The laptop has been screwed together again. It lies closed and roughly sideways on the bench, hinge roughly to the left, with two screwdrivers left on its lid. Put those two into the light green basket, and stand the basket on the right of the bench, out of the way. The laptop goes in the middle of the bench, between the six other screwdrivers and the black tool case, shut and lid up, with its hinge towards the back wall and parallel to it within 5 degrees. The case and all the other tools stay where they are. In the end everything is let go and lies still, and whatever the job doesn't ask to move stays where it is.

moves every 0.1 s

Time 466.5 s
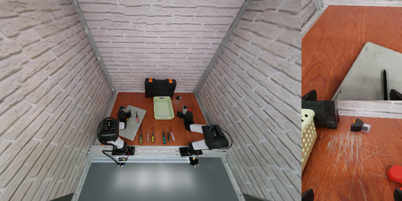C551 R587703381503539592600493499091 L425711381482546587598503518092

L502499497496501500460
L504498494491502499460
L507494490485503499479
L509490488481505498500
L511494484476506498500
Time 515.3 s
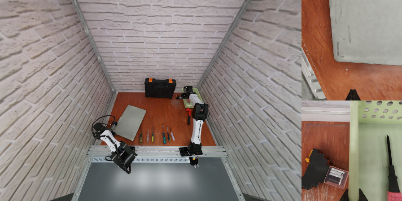C551 R608708439509578561600491498009 L406709316485596525592523467000

R500508500499499502536
R500507500499499502536
R500508499499499502526
R499510496497500502500
R498511495496500502500
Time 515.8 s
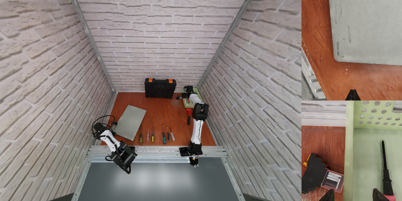C551 R609707440509576564599490498043 L406709316485596525592523467000

R497512495496500502500
R497511495496500502500
R497511495496500502500
R498510496497500501500
R499509497
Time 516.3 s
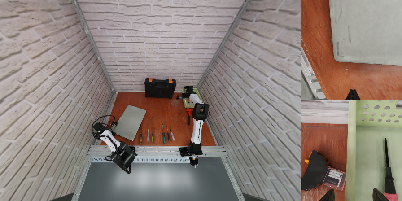C551 R608708440508578563600491499043 L406709316485596525592523467000

R499508498
R499508498
R499507499
R499506499
R499505500
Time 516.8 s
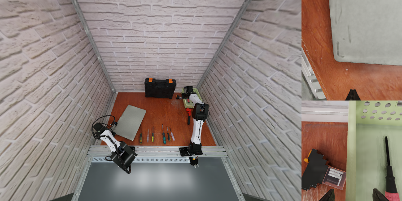C551 R608709439508578562600491498043 L406709316485596525592523467000

R499505500
R500504500
R500503500
R500503500
hold
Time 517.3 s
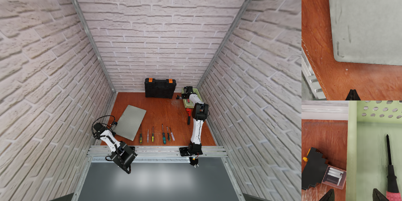C551 R608710439508579561600491498043 L406709316485596525592523467000

hold
hold
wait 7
R500486494
R500474487
R498453476
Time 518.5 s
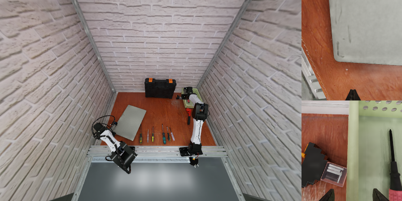C551 R608712437508581559600492499044 L406709316485596525592523467000

R497426468
R498425477505499500500
R489427470506495500500
R479444458503491501500
R469467452499486501500
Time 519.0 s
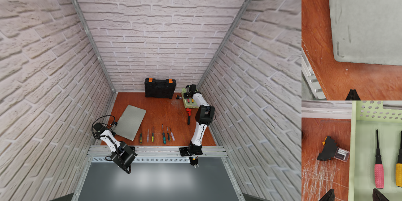C551 R606693425506579561600492501044 L406709316485596525592523467000

R464473457500484501500
R458476465502482502500
R465480475502485502500
R465481480504484502500
R464480481505484502500
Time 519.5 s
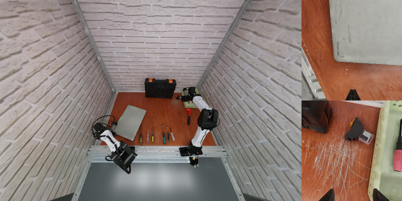C551 R594692413494581558598494518044 L406709316485596525592523467000

R457481477505482502500
R463478483506485502500
R461477487506484502460
R460480489506484502460
R454484486505482502477
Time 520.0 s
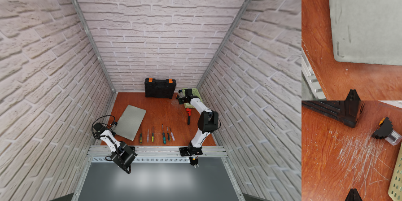C551 R581692407484581557594496533000 L406709316485596525592523467000

R461484487505485502500
R461483491505485503500
R460483494506485503500
R454485495506483503500
R460486495505486503500
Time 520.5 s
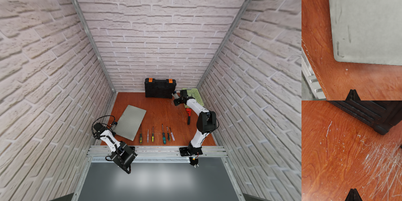C551 R566693404473580553587497549000 L406709316485596525592523467000

R460490496504486503500
R460494498503485503500
R454498499502483503500
R460497500502486503500
R459494501503486503500
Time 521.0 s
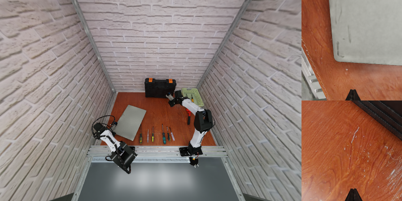C551 R549696402462580547577499564000 L406709316485596525592523467000

R458490502504485503500
R451490503505483504500
R459491502504485504500
R459493500503485504500
R458493501503485503500
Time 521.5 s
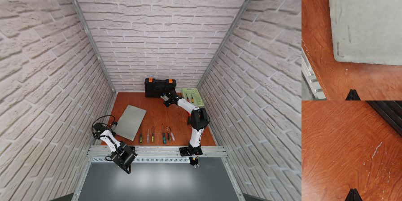C551 R535698402454578541566499575000 L406709316485596525592523467000

R452493501503484504500
R459493498502486503500
R459495496501485503500
R459495496501485503500
R453496497501483503500
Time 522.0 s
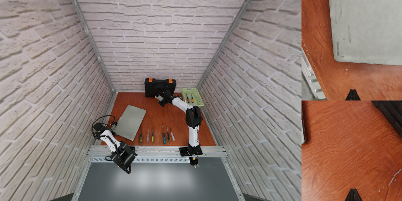C551 R521699403447577536555498584000 L406709316485596525592523467000

R461497493500486503500
R461499492499487502500
R461500492499488502500
R455501495499487503500
R463501492499489502500
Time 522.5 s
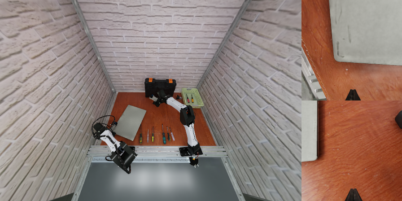C551 R505702404441575529542498591000 L406709316485596525592523467000

R464504491498490502500
R466504492498492501500
R465503495499494502500
R467504493499494502500
R477502492498496501500
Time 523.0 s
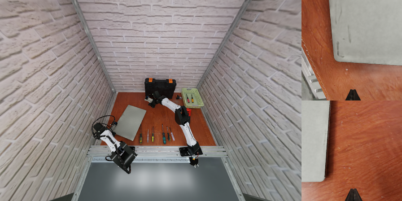C551 R491707402438575523533499594000 L406709316485596525592523467000

R481499495499497501500
R485497496
R485497497
R486498496
R487499496
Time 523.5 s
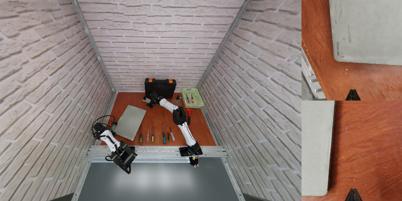C551 R485709402437574522532499595000 L406709316485596525592523467000

R489499496
R490499497
R490498498
R492497497
R495496497
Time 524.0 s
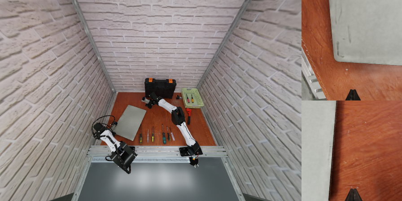C551 R482711402437574522531499595000 L406709316485596525592523467000

R497495497
R497494498
R498494498
R497495497
R498496497
R498498497
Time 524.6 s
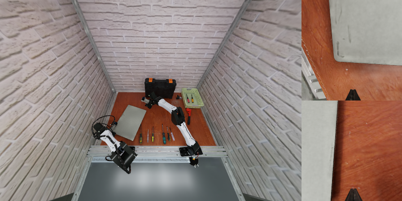C551 R482710401437575521531500595000 L406709316485596525592523467000

R499498499
hold
hold
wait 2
R498509494497499499500 L500509501
R495517488495498498500 L499519502
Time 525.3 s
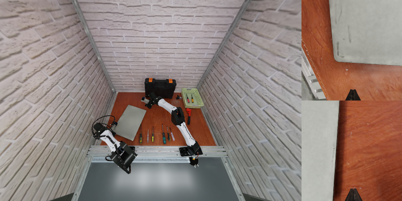C551 R482710401437575521531500595000 L406710316485596525592523467000

R495527488494498496500 L499527503
R495534488493498495500 L498528505
R497530492495499497500 L495522506
R500523495497500498500 L494517507502499503500
R501511498 L494509507502499503500
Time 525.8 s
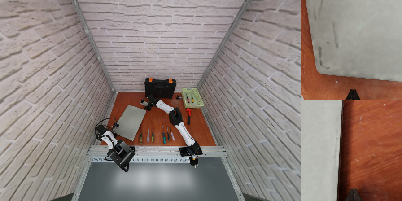C551 R480720398440579515530505595000 L407720315486596524592521467000

R500506499 L495504505501499503500
R499504497499499500500 L497501506
R499505495 L500501507
R498505493 L501502508
R498505491498499499500 L501501507
